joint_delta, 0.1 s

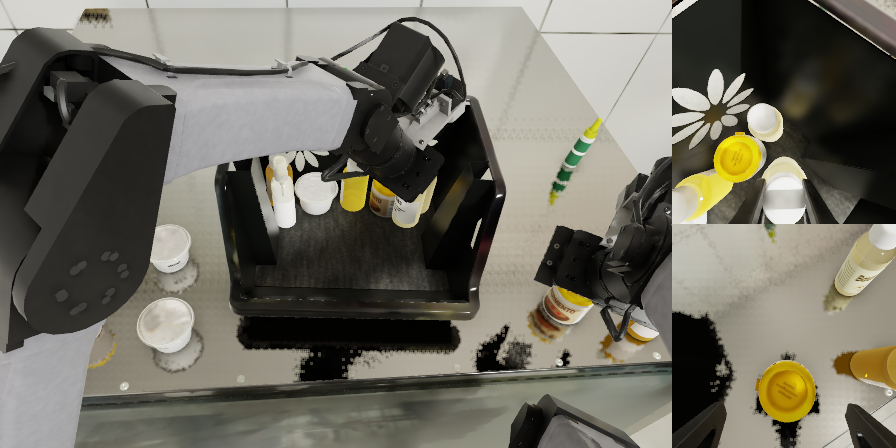R joints -36 51 29 -32 0 -1, 202 -367 91, 47 -33 -82, -57 -82 0, 85. L joints -47 117 94 -26 5 5, 362 -180 120, 37 -52 -77, -81 -58 0, 27. Camera -74 3 556, 63 -12 -76, -12 -99 5

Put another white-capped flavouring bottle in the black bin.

R501529476550501499501 L500525510513503504473
